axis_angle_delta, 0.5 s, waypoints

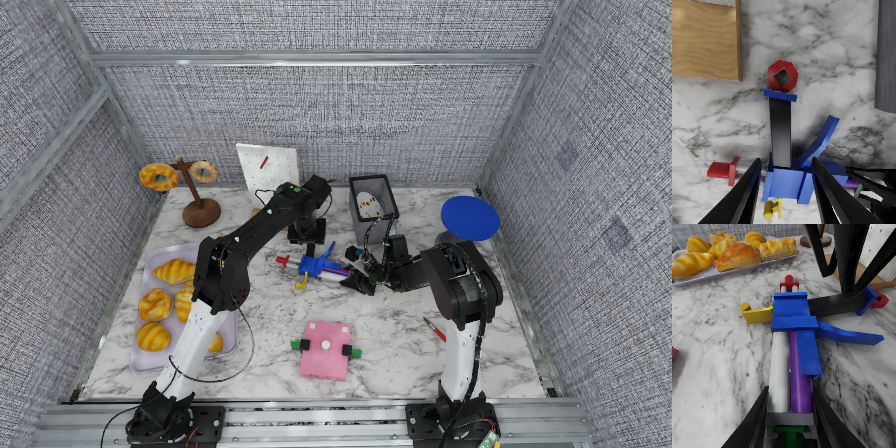R 368 -78 21, 24 83 -50, 96 -28 0, 41. L 458 22 69, 21 -7 -98, -8 -100 6, 49. Camera -128 -44 878, 63 -1 -78, -1 -100 0

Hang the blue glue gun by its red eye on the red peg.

right position: 0.1 0.0 0.0; rotation: -0.19 0.01 0.98 0.1; gripper: 0.0
left position: -0.3 0.4 -0.7; rotation: 0.77 0.11 0.62 3.9; gripper: 5.0
